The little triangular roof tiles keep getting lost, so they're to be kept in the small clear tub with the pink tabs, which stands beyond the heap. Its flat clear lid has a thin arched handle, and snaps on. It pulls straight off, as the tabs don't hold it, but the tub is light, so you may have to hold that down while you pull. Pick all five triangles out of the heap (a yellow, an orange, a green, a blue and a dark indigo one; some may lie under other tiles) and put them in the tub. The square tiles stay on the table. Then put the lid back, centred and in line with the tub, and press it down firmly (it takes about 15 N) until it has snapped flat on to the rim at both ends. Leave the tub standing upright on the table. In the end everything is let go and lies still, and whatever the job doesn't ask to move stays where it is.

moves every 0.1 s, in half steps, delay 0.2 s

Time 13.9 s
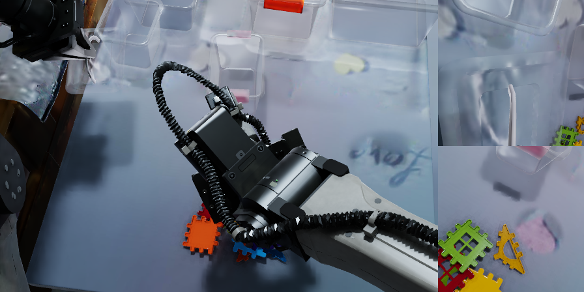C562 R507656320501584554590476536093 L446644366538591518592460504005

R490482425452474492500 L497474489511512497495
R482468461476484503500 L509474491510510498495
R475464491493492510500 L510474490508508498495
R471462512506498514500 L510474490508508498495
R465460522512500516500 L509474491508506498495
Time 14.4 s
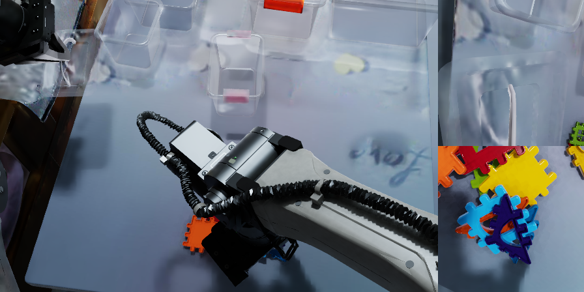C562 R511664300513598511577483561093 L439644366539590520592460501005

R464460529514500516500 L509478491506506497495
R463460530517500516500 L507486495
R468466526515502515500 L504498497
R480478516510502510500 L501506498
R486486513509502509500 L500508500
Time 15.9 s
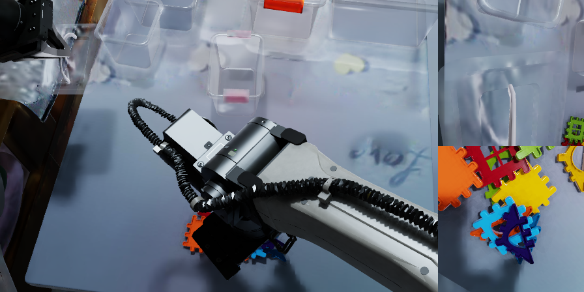C562 R507659302508599515577485562093 L440640364541589522591459496005

R504528500498466492461 L497504501
R508544502496454486479 L498504499
R513560500495448484500
R519570499494456481500 L500504500
R520574501495466484500
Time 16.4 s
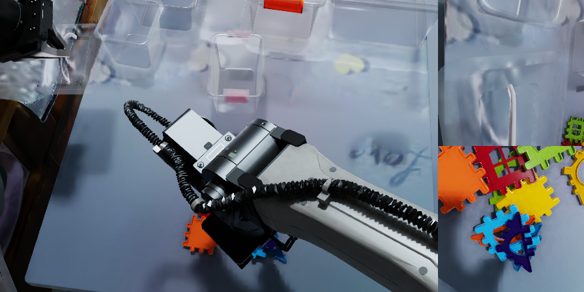C562 R507660303506598516570484570055 L440640364541589522591459496005

R519572503497478485500
R520570504496484486500
R520566504496490486500
R520562504496492486500
R523558503496494486500
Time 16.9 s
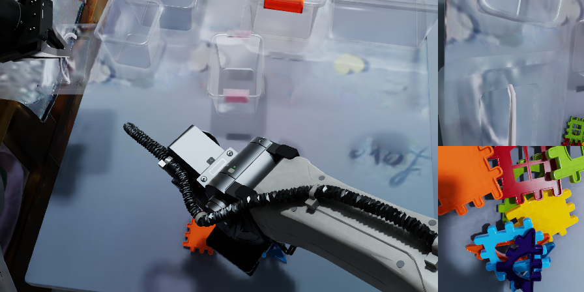C562 R507668303505598516558484580055 L440640364541589522591459496005

R526554503496496486500
R530550500496496486500
R530548500496496486500
R529544497496496486500
R529540497494496486500
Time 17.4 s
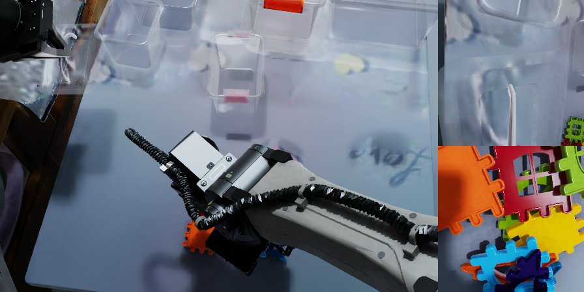C562 R506673304505598517557483581055 L440640364541589522591459496005

R530538495494496486500
R531536494494496486500
R531534494494498486500
R531534494494498486500
R526530494494498486500
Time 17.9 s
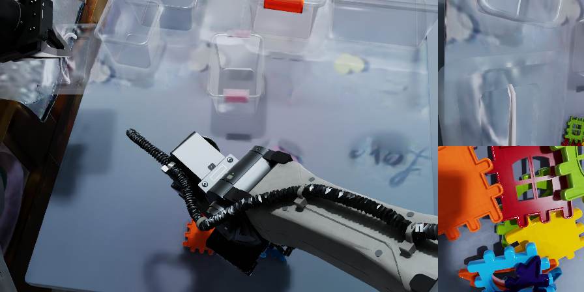C562 R506674305504598518556483581055 L440640364541589522591459496005

R518518496498498490500
R507506499
hold
hold
hold
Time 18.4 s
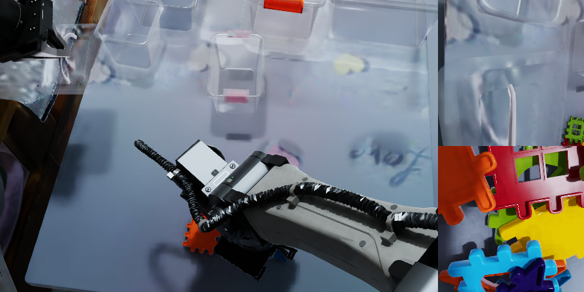C562 R510678304511598515554481582055 L440640364541589522591459496005

hold
R498498499499500502495
R498498499499500502495
R498498499499500502492
R498498499499500502492
R498498499499500502495
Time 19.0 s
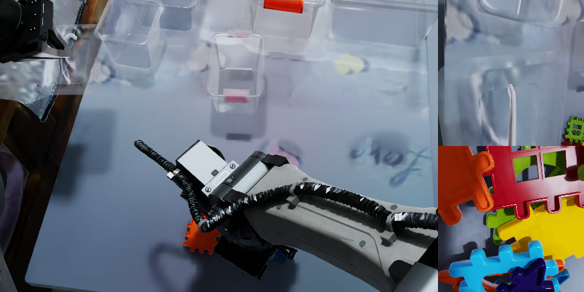C562 R510678304511598515554481582052 L440641364541589521591459496005

R497498501499500502495
R497498501499500502506
hold
hold
hold
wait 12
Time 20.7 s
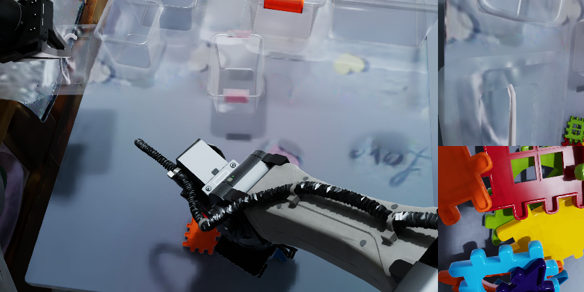C562 R510678304511598516554481582051 L440641364541589521591459496005

hold
R500490500
R500480500
R500460500
R506444494
R511422488
R516404483
R519408481496500495500
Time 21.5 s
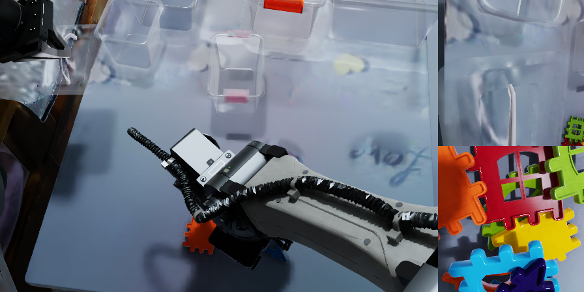C562 R507673307508598518555481581051 L440641364541589521591459496005

R524422477495500493500
R529454470491500491500
R529476472491500491500
R525488475493500492500
R520488479495500493500
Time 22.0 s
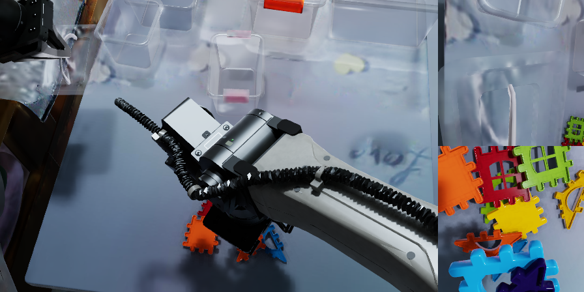C562 R507660308507598519555480581051 L440641364541589521591459496005

R518488483496500495500
R516488483496500495500
R514488487
R509492491
R505496496
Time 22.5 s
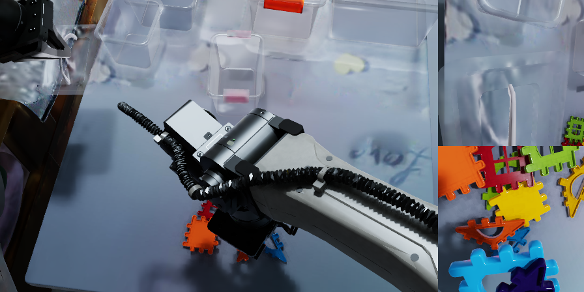C562 R509659306510598517555481582051 L440641364541589521591459496005

hold
hold
hold
hold
R495496531503514506500
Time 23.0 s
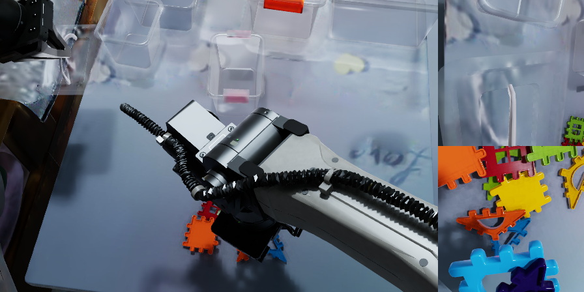C562 R510658305510598516554481582051 L440641364541589521591459496005

R490490561507528513500
R485484601509548521500
R480492623507564524500
R477506633506570526500
R474512633505570528500
R471516634505568528500
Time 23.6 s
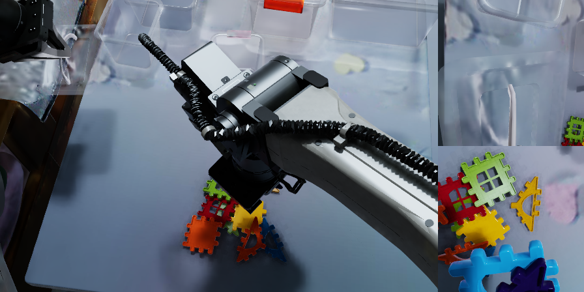C562 R508652318504598521570482569051 L440641364541589521591459496005

R468518640507568529500
R470524641505566528500
R473532640504564527500
R476536625501558523500
R480540610499552520500
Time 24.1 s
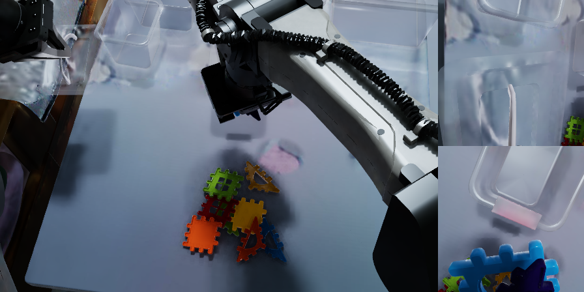C562 R503650346496596529594494534051 L440641364541589521591459496005

R486542581496542516500
R491544559493536512500
R497546528490524506500
R500548509488516501500
R502550496488510498500
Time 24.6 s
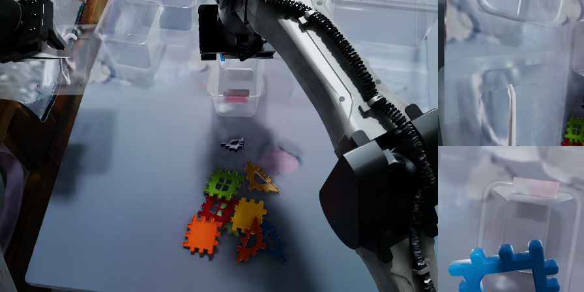C562 R499649370492592537600507504051 L440641364541589521591459496005

R500546500489506499500
R497546505494506499500
R496544507494504499500
R496542507494504499500
R495532509
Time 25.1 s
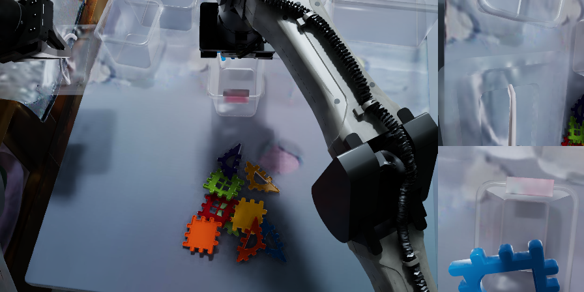C562 R499650369493594534600507500051 L440641364541589521591459496005

R496514507
R498492504
R498482504
R500482504
R498482504
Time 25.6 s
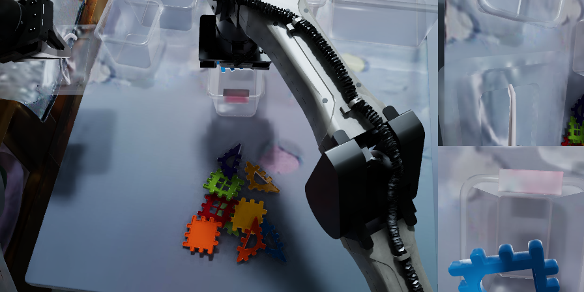C562 R499657370495595531600506498051 L440641364541589521591459496005

R501486503
R501494498
R502500496
R503502495
R503502495
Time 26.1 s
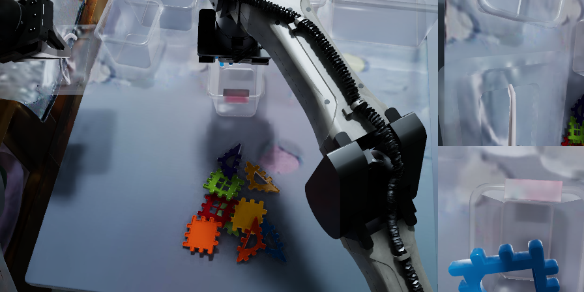C562 R499655371494594533600508498051 L440641364541589521591459496005

R505502496
R500492500
R499486502
R499484502
R501486503
R506464489
R512444477502502501500
R522394459506504506500
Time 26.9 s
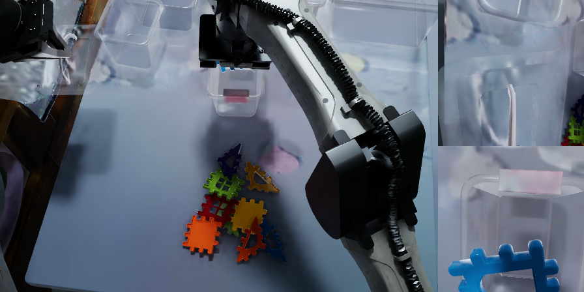C562 R499657369495595531600506498051 L440641364541589521591459496005

R529356441507508508500
R543348416506510510500
R549356404504512509500
R552418394494514506500
R550470398489514503500
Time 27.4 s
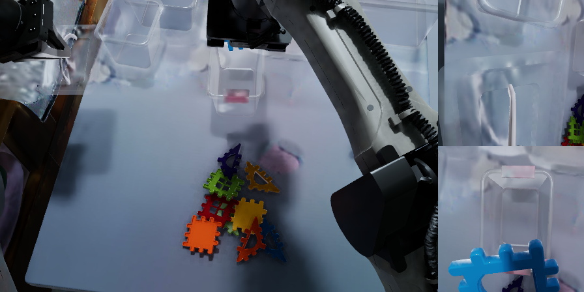C562 R504633361491592538599512496051 L440641364541589521591459496005

R547550403478514499500
R539588419478514499500
R533606429478516499500
R530604435481516501500
R531594433486516501500
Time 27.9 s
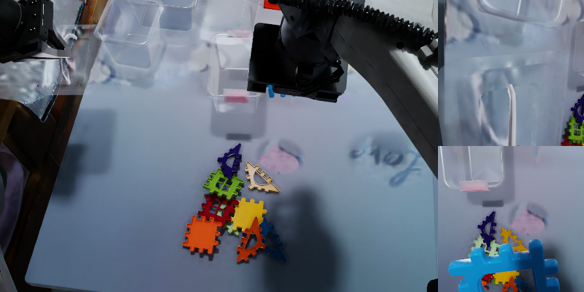C562 R515628338494596529599510488051 L440641364541589521591459496005

R534588428487516502500
R533584429486516501500
R534584432484516500500
R527586444480514496500
R524588451476510494500
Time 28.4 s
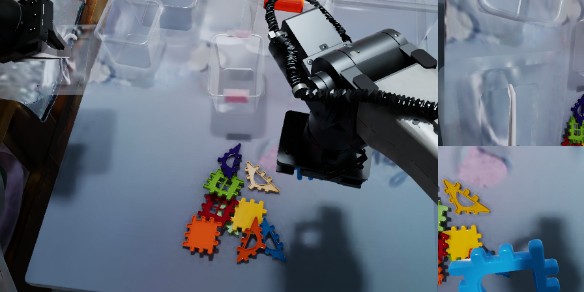C562 R525648318499599513598504479051 L440641364541589521591459496005

R509558475484506496500
R503536490490504497500
R497522501495504497500
R498520499495504497500
R500520496493502496500
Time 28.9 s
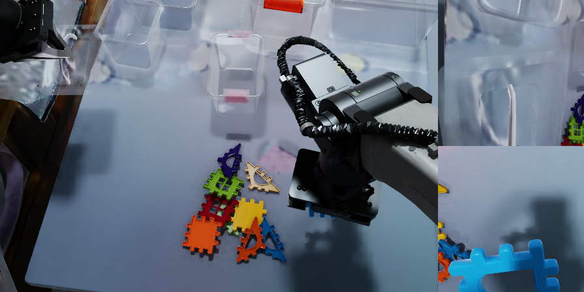C562 R529659309501600503596500473051 L440641364541589521591459496005

R500520496493502496500
R501520494493502496500
R500518496494500499500
R500512496
R499506497
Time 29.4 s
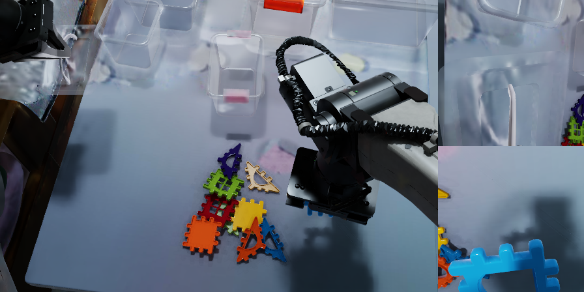C562 R529661310501600503596500472051 L440641364541589521591459496005

hold
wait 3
R500520500498500499500
R503538499
R502556501
R500560504
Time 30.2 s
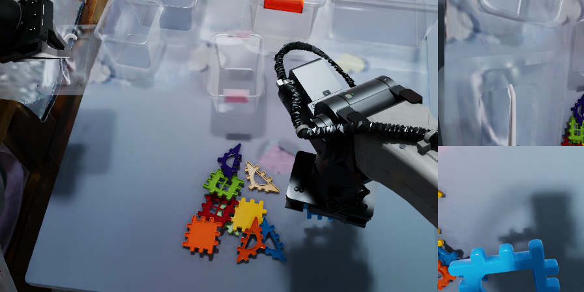C562 R529662310501600502596499472051 L440641364541589521591459496005

R497554510
R495550513
R495540513506500501500
R494534515
R495524513
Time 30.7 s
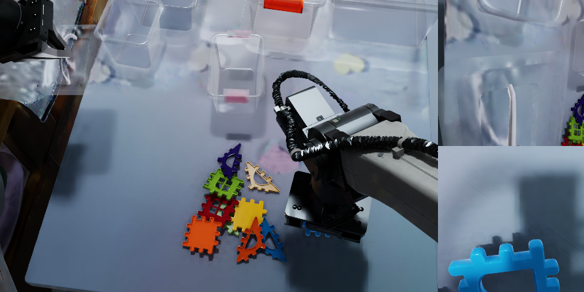C562 R530675308503600499596497472051 L440641364541589521591459496005

R496518512
R498510508
R497504505
hold
hold
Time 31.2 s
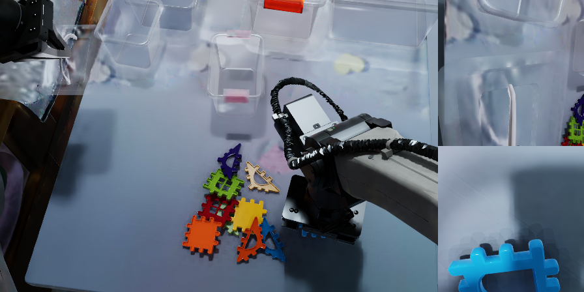C562 R529680309502600500596498472051 L440641364541589521591459496005

R502500501500500500514
R502500501500500500510
R500478500500500500506
R498456499
R481438492504504497500
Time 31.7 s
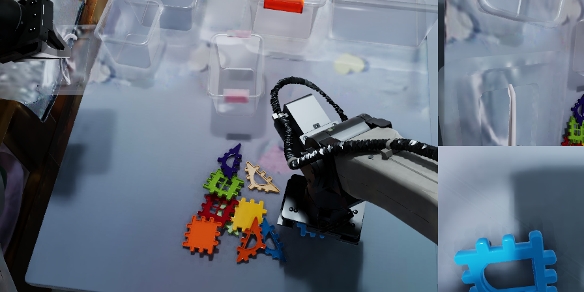C562 R529680310502600501596499472062 L440641364541589521591459496005

R465420488506508497500
R430412474512516495500
R411410464516522491500
R411418459518528487500
R423426461517534484500
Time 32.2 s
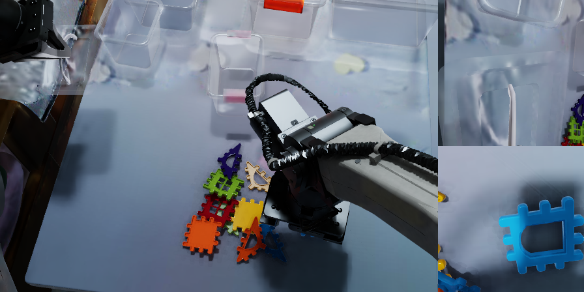C562 R523674308501600502596499471062 L440641364541589521591459496005

R452438475515534485500
R471452482512532486500
R498474490506524485500
R514484494503518486500
R521486500503512486500
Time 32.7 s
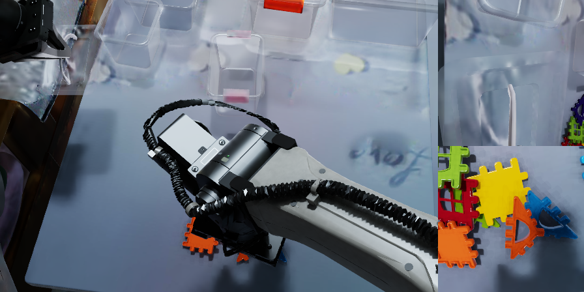C562 R502662301504599512592501460062 L440641364541589521591459496005

R518484500504508488500
R515484501503504490500
R512484502503502490500
R511488501504500493500
R507494499
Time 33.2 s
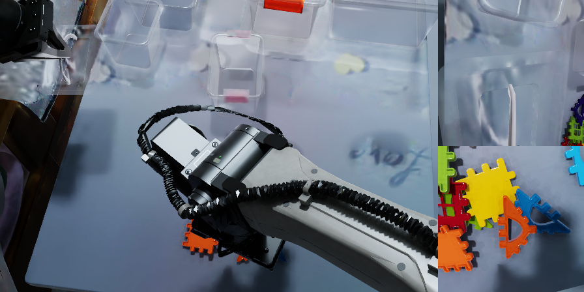C562 R502662301507599512589499454062 L440641364541589521591459496005

R506498497
R504498497
R502500501
R500500500
hold
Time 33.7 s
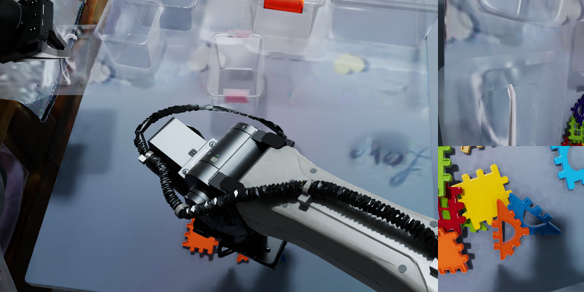C562 R504661301511599513589496454062 L440641364541589521591459496005

hold
R499522502499500502495
R499544502499498502495
R500564504499498502492
R497578510501496503492
R492574516503498504492
R490568519503496506494
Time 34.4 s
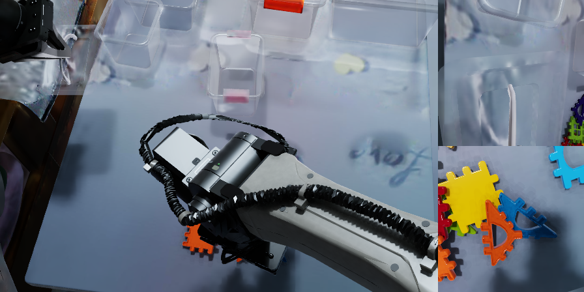C562 R505664300513598512589494454055 L440641364541589521591459496005

R489554521505496507500
R491546520505496507500
R492538519503498506500
R495534518503498506500
R496532516
